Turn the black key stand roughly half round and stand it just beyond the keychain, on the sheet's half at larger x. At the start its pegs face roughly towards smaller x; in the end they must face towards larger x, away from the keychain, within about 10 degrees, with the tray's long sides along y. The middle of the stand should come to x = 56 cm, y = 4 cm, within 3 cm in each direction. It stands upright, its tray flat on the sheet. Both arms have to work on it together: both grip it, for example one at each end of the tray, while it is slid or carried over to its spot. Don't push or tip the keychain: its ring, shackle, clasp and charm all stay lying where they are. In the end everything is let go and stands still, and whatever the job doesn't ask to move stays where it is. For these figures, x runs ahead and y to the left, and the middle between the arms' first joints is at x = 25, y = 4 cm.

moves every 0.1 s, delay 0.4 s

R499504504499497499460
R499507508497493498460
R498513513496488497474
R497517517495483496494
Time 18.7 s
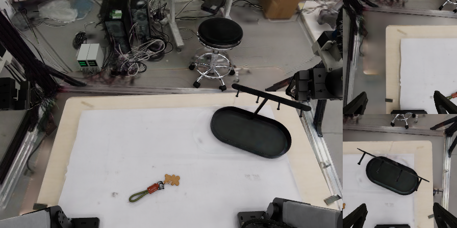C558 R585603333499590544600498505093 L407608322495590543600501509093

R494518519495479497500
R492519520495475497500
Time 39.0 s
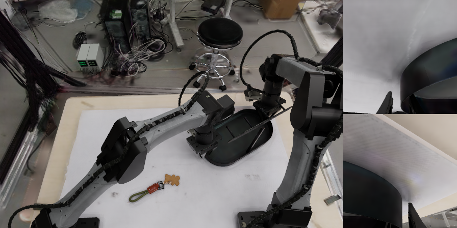C558 R593677353517594472585500553024 L532676313512596474585504552024

R499499498
R499499498
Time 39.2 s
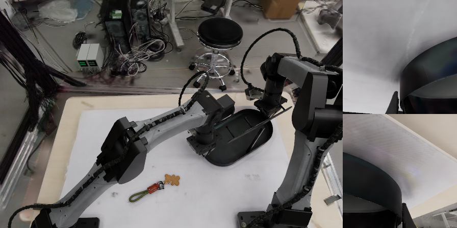C558 R593676353517595473585500553006 L532676313512596474586503552006

R498492498 L498492500
R497484498 L497484500
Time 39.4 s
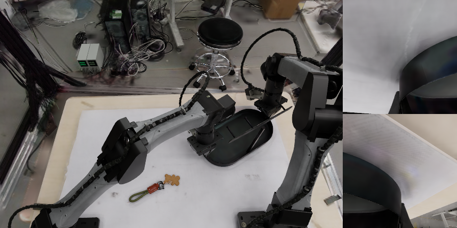C558 R594676353518595473585499553003 L533676313512596474586503551003

R489477496499503500498 L485477503500502500497
R480470494499505500498 L475472505500505500497
R471469491500508500498 L462473508501507499497
R463469489500509500498 L451472508501509500497
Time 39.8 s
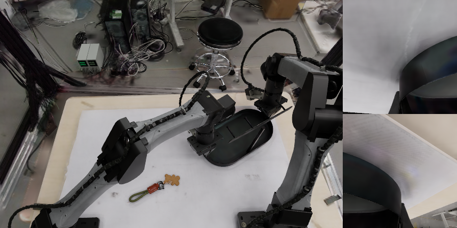C558 R594676353518595473585499553003 L532676313512596474586504551003

R462472488500510500498 L451473508501509500497
R463479487499511500498 L451479509501509500497
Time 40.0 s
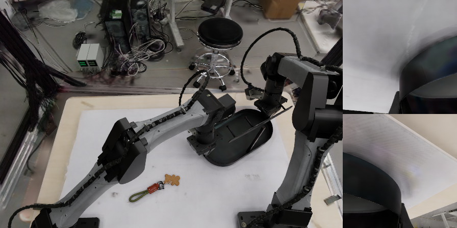C558 R593675353517595473585500552003 L531675314511596473586504550003

R463484485499511500498 L452484509500510499497
R464487484498511500498 L453486508500510499497
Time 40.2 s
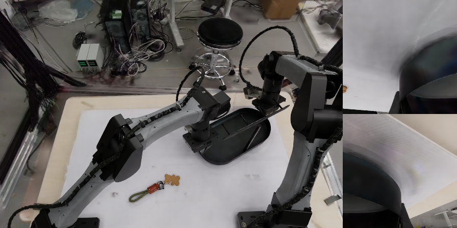C558 R588672352517595472587499549003 L525672315510596473588504547003

R463488483499511500498 L451486508500510499497
R462487484499511500498 L451486509501510499497
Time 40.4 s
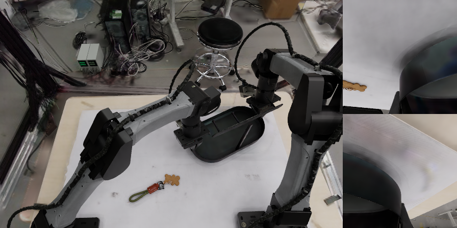C558 R582670352516595473589498546003 L518670317509596473590504544003

R463487485499511500498 L453485509501510499497
R462487486499511500498 L452485510501510499497
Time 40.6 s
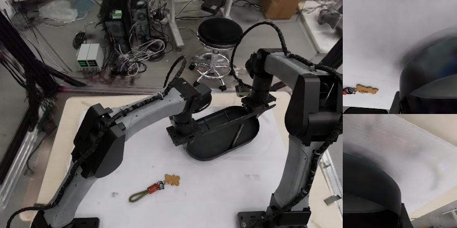C558 R578670351515595472590498543003 L513670318508596472591504541003

R461488485499511500498 L451486510501510499497
R464488484499510500498 L455486507501509499497
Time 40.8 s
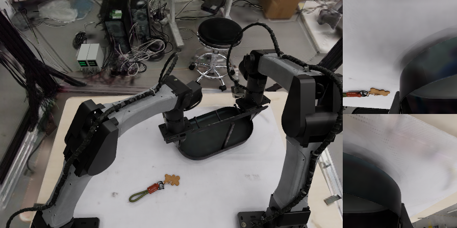C558 R571670348514595471593498538003 L504670320506596471594505535003

R463488484499510500498 L455485507501509499497
R462488484499510500498 L455485507501509499497
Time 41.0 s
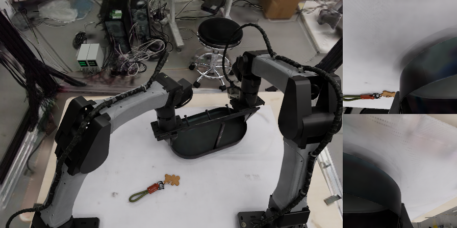C558 R566670348512595470594498533003 L497670322505596471595504531003

R462489485499509500498 L455486506501508499497
R463490485499509501498 L457486505500508499497
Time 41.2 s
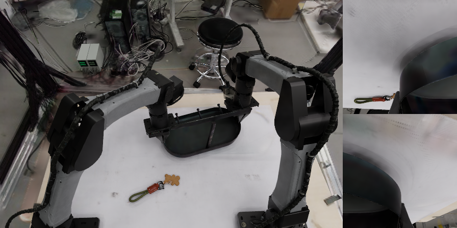C558 R560670346511595470596498529003 L490670324504596471596504526003

R466492486499508501498 L461487505500507499497
R469493487499507501498 L464489505501507499497
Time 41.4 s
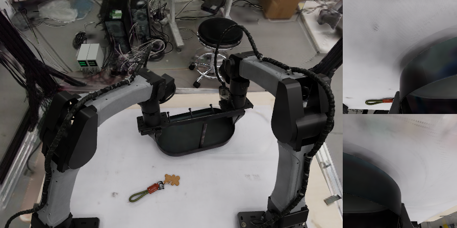C558 R555669345510595470597498524003 L484670325503596471597504522003

R471495489499506501498 L467491503501506499497
R472498490499506501498 L468492502501505499497
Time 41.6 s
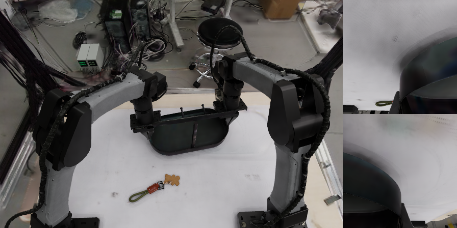C558 R549669343509595469598498520003 L478670327501596471598504518003

R474500492500505501498 L471494503501504499497
R476503493500504501498 L473496503501504500497
